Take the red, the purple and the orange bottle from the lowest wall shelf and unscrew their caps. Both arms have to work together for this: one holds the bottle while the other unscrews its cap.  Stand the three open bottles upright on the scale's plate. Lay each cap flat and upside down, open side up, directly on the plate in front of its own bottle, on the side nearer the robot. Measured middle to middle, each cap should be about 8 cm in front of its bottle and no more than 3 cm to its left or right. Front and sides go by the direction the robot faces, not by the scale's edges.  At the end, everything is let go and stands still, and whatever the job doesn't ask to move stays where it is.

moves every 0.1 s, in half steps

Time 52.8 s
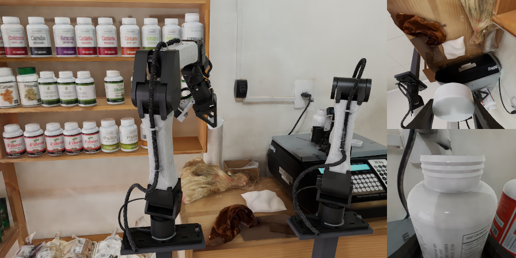C518 R636591527509503600600500491068 L521565466541589518506477597048

L615454572598570474490
L623450578600570471490
L629440581604570469490
L631430577606570467490
L633422573609568465490
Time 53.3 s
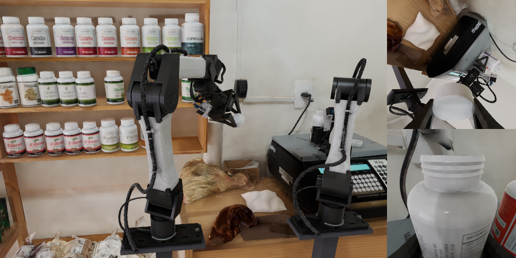C518 R635591527508503600600500492068 L543565476566567534537431562048

R502500498500500500524 L632424571609568463490
R500500498500500500524 L630432567607566465490
R499496490500500500521 L626434559609564465490
R497498482 L621428550613562463490
R495490452 L615426542619560462490
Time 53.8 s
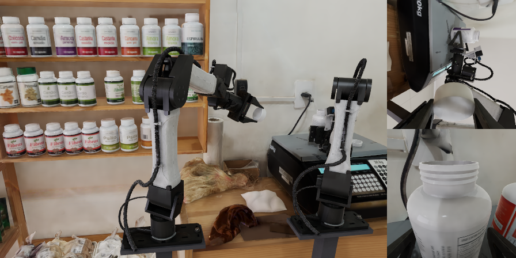C518 R636590525508502600600500492090 L563563487588538530538408507048

R491480423 L610426537621558462490
R482460405498500502500 L602428529627554460490
R476446402498498504500 L597426524629550458490
R460450407490488527500 L591414518637546455490
R450460410480478553500 L587404512646542452490
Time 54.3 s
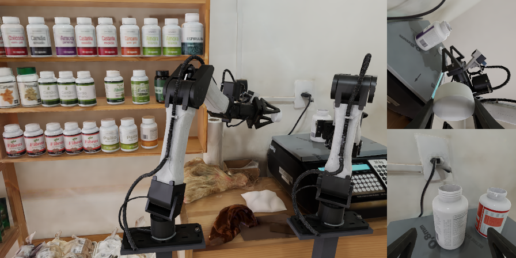C518 R634578509509497600600499491090 L579567495598513515519414453048

R437472416468468582500 L580408501650536450490
R427490415457460605500 L577418493650530448490
R415504420450454623484 L567430482646524446490
R411498424447450631484 L560436474640518445490
R401486423449450635491 L542442467618510450490
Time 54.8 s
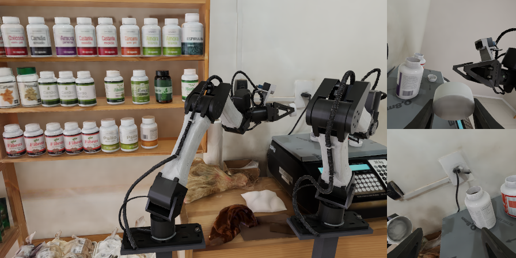C518 R624561492485506599587548510075 L596563499598484492488474404048

R395476421451448635500 L528444464597506454490
R392476437456452625500 L514448467571502465490
R393474455460456614500 L508456474550500473490
R413484486466470584500 L503468480531500480490
R427490511474478558500 L505476484523500485490
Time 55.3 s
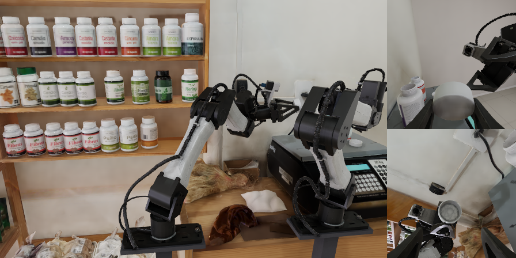C518 R608555484458506590540591513074 L598558496595476482483507402048

R451498519482488537500 L505482486517498487490
R475498520489498521500 L507486488513498489490
R495500516491506511500 L507486490511498491490
R503502510493508508500 L504490496507498492490
R506502506496508506500 L500490502502498494490
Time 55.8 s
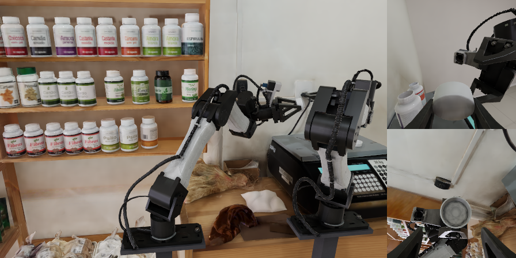C518 R603554486451505587530595511074 L599557494594474479482514403048

R504502504496508504500 L498492506
R504502504496506504500 L498496506
R502504504494506504500 L500498506
R500504502494504504500 L500500506
R500504502496504504500 L500502504
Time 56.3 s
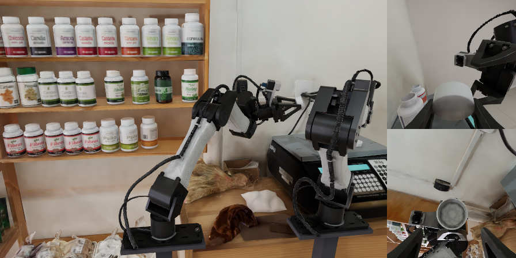C518 R603554487453505588529595510074 L599556494594472480484516403048

hold
hold
R496498498
R496498498
hold
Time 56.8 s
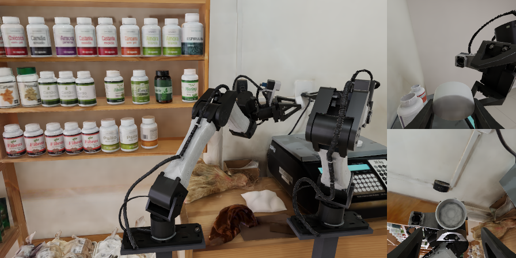C518 R603555487454506589529595508074 L599556494594472480484515402048

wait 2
R498500504
R496500506
R489500521500500496500
R484500535
R481500547500504494500
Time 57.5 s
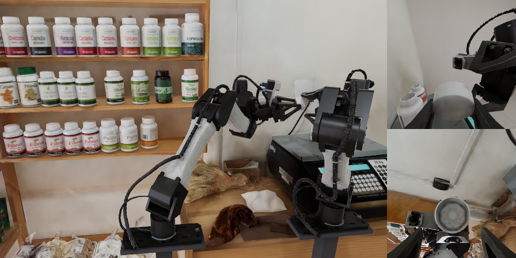C518 R600555489452507588528596508074 L599556494594472480484515402048

R488500553500506494500
R499494544505508492500
R508488535509508493500
R511484521511508493500
R509482515511506493500
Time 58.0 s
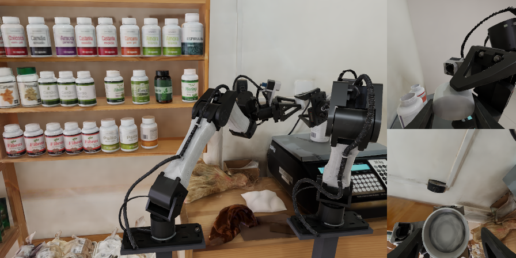C518 R597557495454510588529596504074 L599556494594472480484515402048

R507482511510504495500
R507484509508502495500
R505484508508502495500
R505484508508500495500
R506486506508500497500
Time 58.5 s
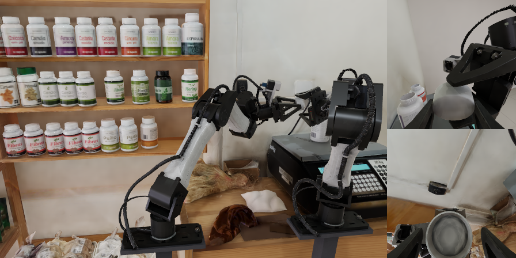C518 R598556496455509589530595506074 L599556494594472480484514402048

R502490504506500496500
R502496502
R500498500
hold
hold
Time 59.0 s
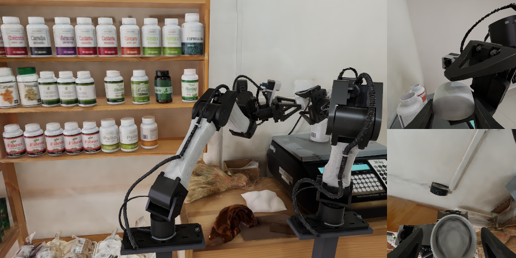C518 R598555497455507589531595508074 L599556494594472480484514402048

hold
R500502500498500500460
R500502500498500500460
R500502500498500500460
R498500498500498500460
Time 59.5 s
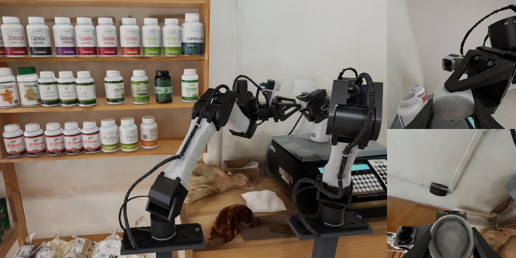C518 R598555497455508589531595507048 L599556494594472481484515402048

R498500500500498500460
R498500498500498500460
R500500500 L500502500500500500527
L500502500500500500527
L500502500500500500524
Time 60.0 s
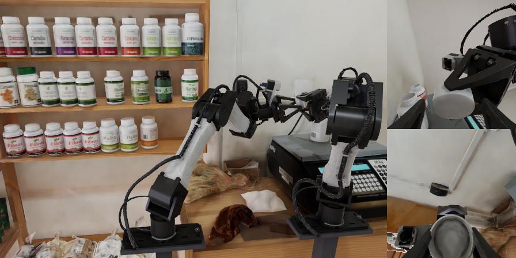C518 R598555497455508589531595508048 L599556495594472481484514402073

hold
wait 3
R502502498
R506500496
R516496493 L496498502498498504500
R529492492 L492496503494498506500
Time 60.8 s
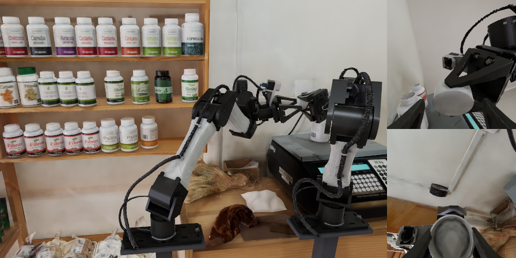C518 R600554497456507590532595508048 L599556495594472481484513402074

R530498494498498496490 L470488506477492518500
R524508496497496492490 L447472507464486528500
R524534502490494473490 L412444502454476535500
R532554506485494457490 L388408499456468535500
R544574509480494439490 L373406488456460535500
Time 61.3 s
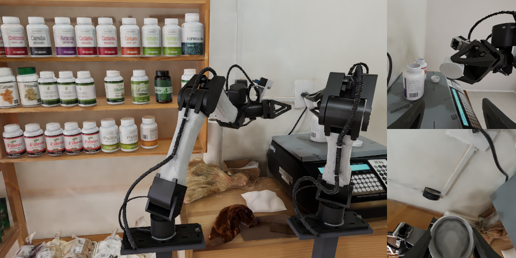C518 R608556499458515590546588506048 L587556496599490497495480402074

R550592507479496428490 L369432481453456537500
R556606508475496422490 L365472473451452543500
R562614506473498418490 L362500469449450545500
R568612507474500414490 L352514458451446547500
R572606505474502412490 L345516446455446549500
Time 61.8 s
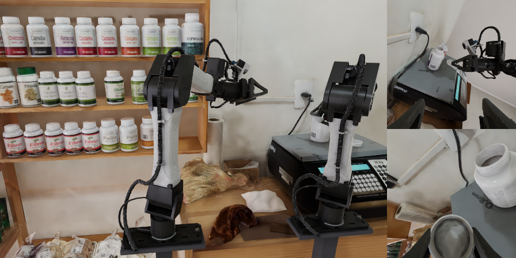C518 R619572502470543585582558500048 L560547492594518528533456416074

R576602507474502410490 L338514433459444551500
R580598509474502410490 L335514423462444554500
R575594511477500418490 L329510414466444556500
R573586513481500427490 L326500408470446556500
R565570512488500445490 L324492400474448558500
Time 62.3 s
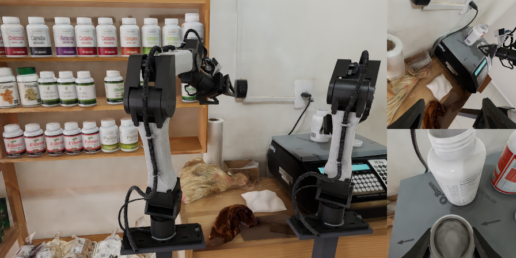C518 R633588505495562579599513496048 L528549480567555550574456449074

R553562510492502463490 L325492394472450562500
R534548502495502480490 L341494395472456558500
R520538497495502488490 L354496400472462556500
R509530493494502494490 L395500417479476543500
R505530490494504498490 L432496435488486529500
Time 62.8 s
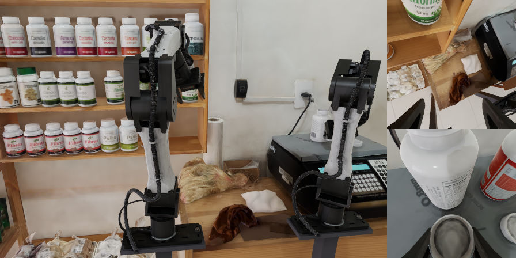C518 R638592508502562578600500498048 L503547468533579552594475478074

R503530488494504500490 L465494456495496518500
R503530488494504502490 L482488471501500510500
R501530488494504502490 L489478481508502505500
R501530486494504504490 L495476488510502503500
R501528488494504504490 L497476490512502501500
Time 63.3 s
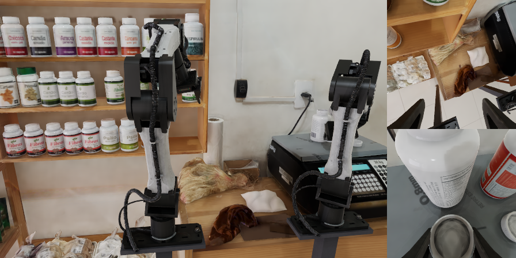C518 R638594507502563578600499497048 L499550464526584547596481482074

R501518492496504502490 L497474490512502501500
R500508496 L499476492512502501500
L499478492510502501500
L500488496506502500500
L500496500
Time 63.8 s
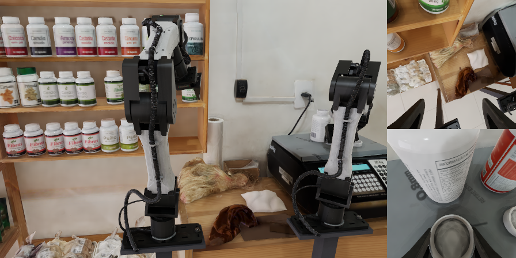C518 R638596506503564576600499496048 L498546463526582551596482480074

hold
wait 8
R500498502
R500500504
R500508506
R501516508
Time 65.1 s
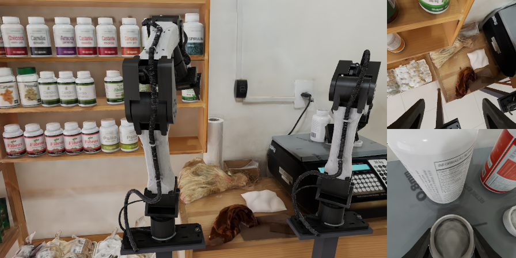C518 R638596506504564577600500496048 L498546463526582551596483480074

R502520506
R500522506
R500520506
R500516504
R500514504498500502536
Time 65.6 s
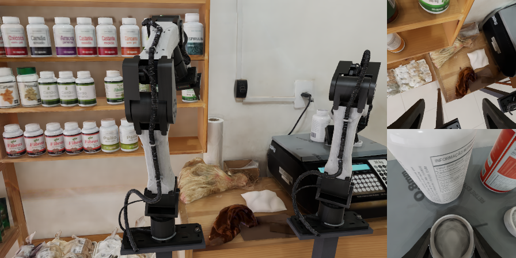C518 R639597507504563577600499495048 L498547463526582551596483480074

R498514504498500502536
R498514504498498502530
R498514502
R498512502
R496506502
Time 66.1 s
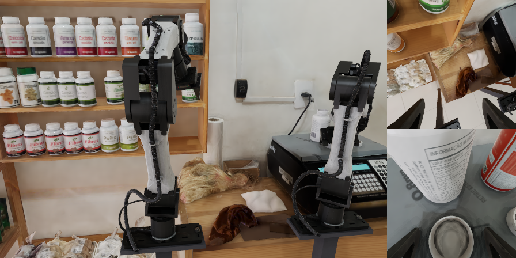C518 R639599507504564577600500495083 L498547463526582551596483480074

R496502502
R498492500
R498482496
R497454490
R497428482
R472414474
R448406472504498496500
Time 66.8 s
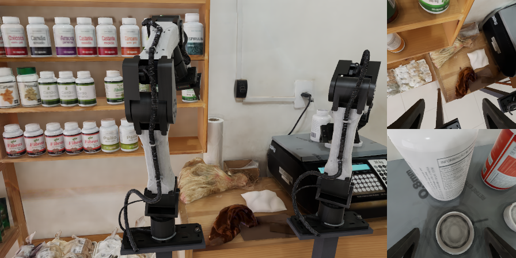C518 R637594504503565576600500495083 L498547463526582551596482480074

R402428463
R365456457
R343484445498502506500
R348498438499504508500
R358498442507506509500
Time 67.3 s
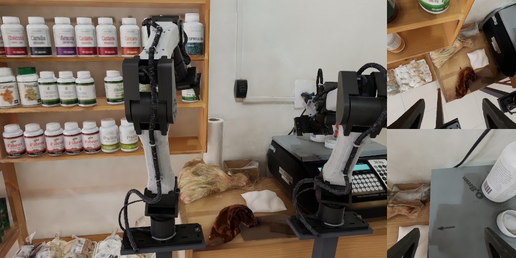C518 R605585498495560580600499507083 L498547463526582551596482480074

R365496449515506509500
R369492457521506509500
R374482468527506510500
R375472480533508510500
R377466488537510512500
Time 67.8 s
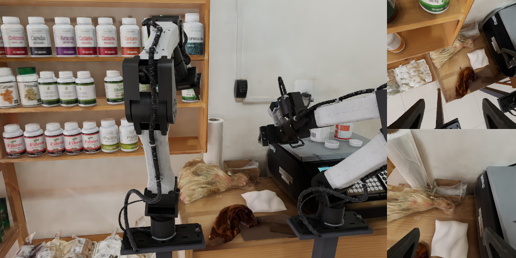C518 R569588487480553582597501522083 L498547463526582551596482480074

R378466494541512515500
R376468500541514517500
R373466504541512519500
R367458507543510523500
R361450509544508527500
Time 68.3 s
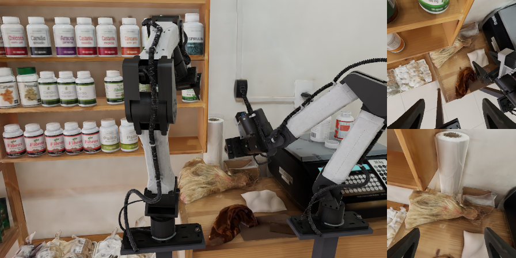C518 R538595481473541587595496532083 L498547463526582551596482480074

R349436512546506531500
R339424515548502535500
R337424515546500535500
R337434513544496531500
R337442511542494527500
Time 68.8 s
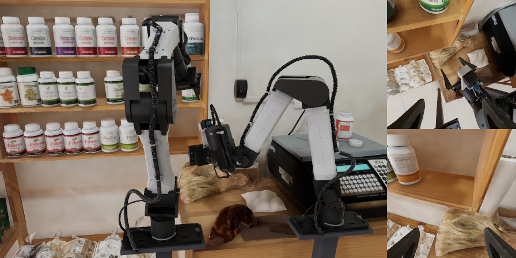C518 R507595481463521591593498538083 L498547463526582551596482480074

R337452513539494523500
R337458515535494520500
R362462529527498516500
R387468541519500509500
R429472547512502505500
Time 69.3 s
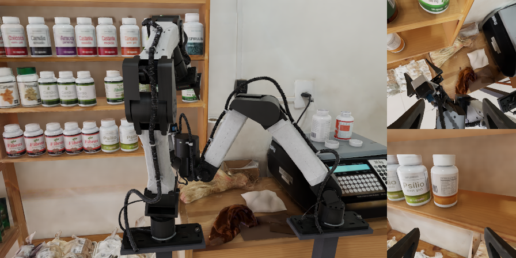C518 R474594485456500590590502544083 L498547463526582551596482480074

R455478549508502501500
R477488541504502496500
R486498533503502492500
R487504521503500490500
R485504513503498490500
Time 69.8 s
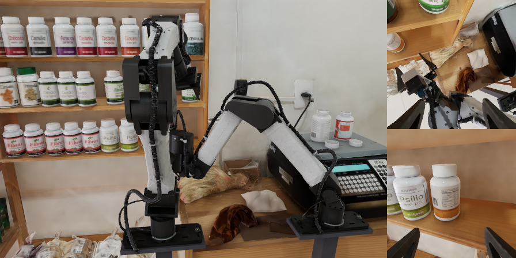C518 R471591489459497591591504541083 L498547463526582551596482480074

R485504511501498490500
R485502509501498492500
R485500509501498492500
R487498509502498494500
R489500507502498494500
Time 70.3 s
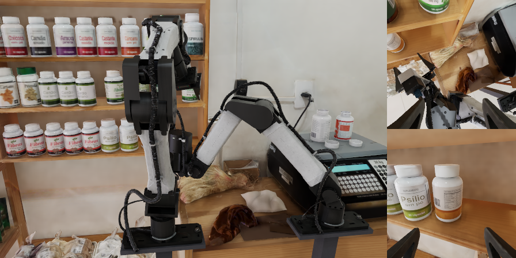C518 R470591490458497591591502542083 L498547463526582551596482480074

R496506506500498494500
R498506504
hold
hold
hold
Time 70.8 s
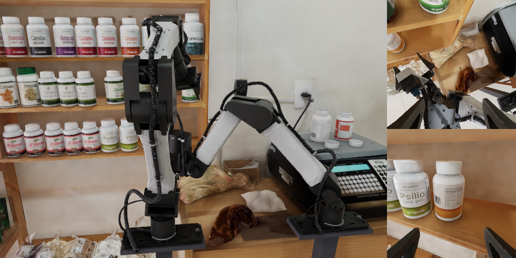C518 R470592491457498590590500543083 L498547463526582551596482480074

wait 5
R498496506
R493496512
R480496537
R470502558
R465512576
R465518580498500494500
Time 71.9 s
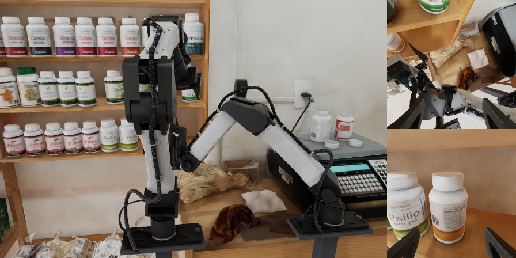C518 R465589501459495591591503541083 L498547463526582551596482480074

R468522564496498494500
R471524546496496494500
R476522530496496494500
R478520527496496494500
R483518519496496496500
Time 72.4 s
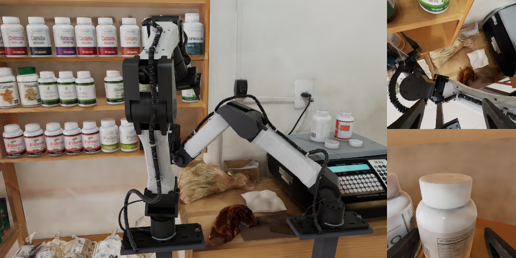C518 R460590510458496591591501542083 L498547463526582551596482480074

R489516515496496496500
R495516510
R498516504
R496514500
R496514500
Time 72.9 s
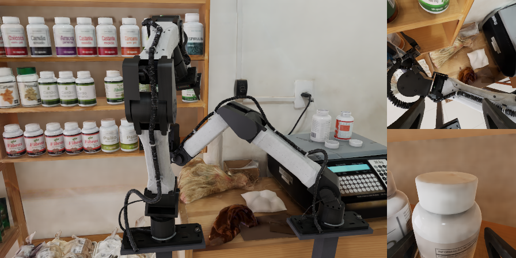C518 R459591512457497590590500543083 L498547463526582551596482480074

R498512500
R500506500
hold
hold
hold
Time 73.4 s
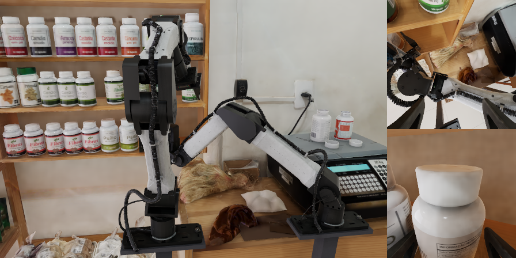C518 R459592512457498590590499543083 L498547463526582551596482480074

R500498500500502502460
R500498500500502502460
R502498500500502502460
R502498500500502502460
R502498500500502502460
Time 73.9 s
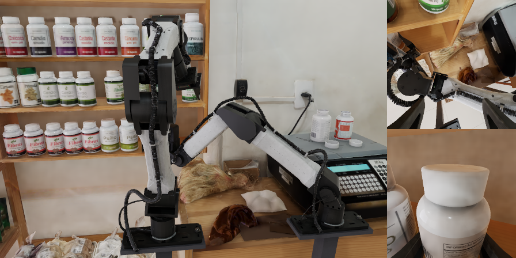C518 R459592512457498590590500543063 L498547463526582551596482480074

R502498500500502502460
R502488500502502504490
R502478500503500508490
R507466492505500512490
R509458485507500514490
R525458454507500514490
R543460425507502513490
R559460392505502510490
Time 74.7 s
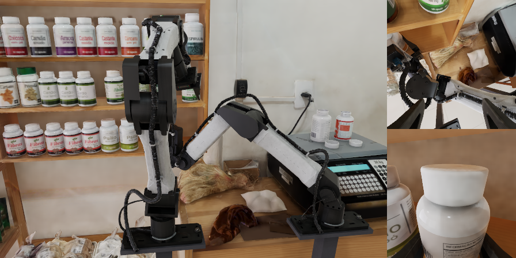C518 R462592507457496590590502543063 L498547463526582551596482480074

R564460374505502508490
R584462383506504504490
R607464403506506500490
R633466429509512491490
R650468446511516483490
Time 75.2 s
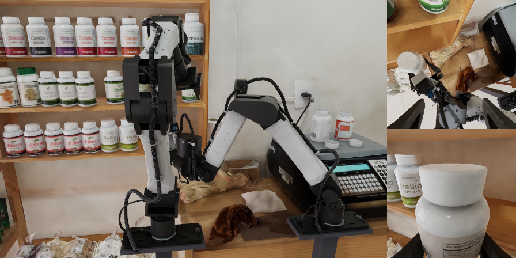C518 R476594487455499589589498545062 L498547463526582551596482480074

R654460450516518477490 L508512505494504500500
R650448448518516477490 L517524511488508499500
R646442446520514477490 L535548518474516496500
R648448446520514477490 L549566521464522496500
R640456451518514477490 L561578516458528495500
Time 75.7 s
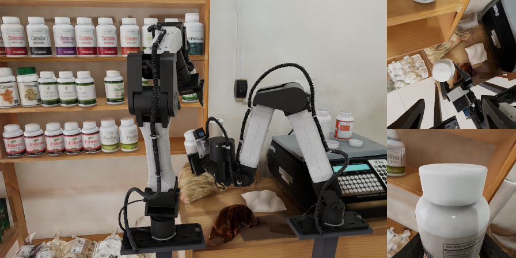C518 R505596477461504592589475539062 L501553467529586542595479478074

R629462454516514477490 L566582506454532495500
R590462468515512487490 L561572494456530495500
R561462480512510495490 L555564486458528495500
R537466490510508501490 L540540479470522498500
R529470492508506503490 L528518478480518497500
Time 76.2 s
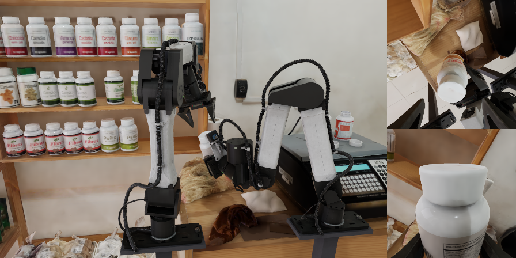C518 R519595472466504594586462533062 L512569471535593513591469471074

R525468492506504504490 L516502475490512497500
R523470491506504504490 L510496477492510499500
R523470491506502504490 L507496478492508499500
R523474491506502502490 L507496478492508499500
R518476495506502504490 L507496478494508500500
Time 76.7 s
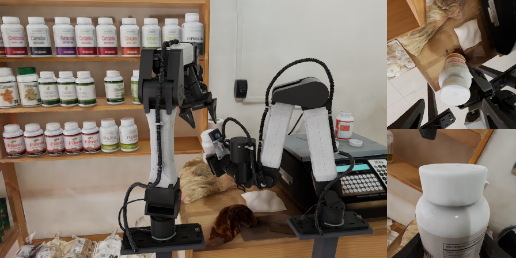C518 R521593471466503594587462532062 L513569471536592511590468470074

R508482497 L505496478494508502500
R504492498 L505494482494506502500
L503494488496504500500
L500496496
L500500498
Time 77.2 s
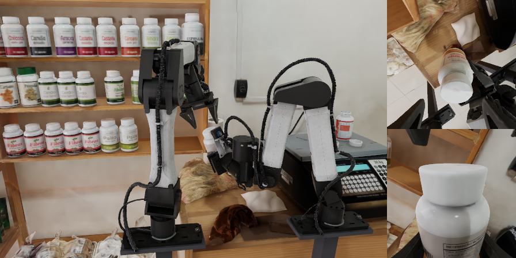C518 R522591471467501594588463531062 L514569468537593507589467468074

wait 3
L502500500
L504500498504498500500
L510508497508496501500
L514516495512496501500
L514526499512494501500
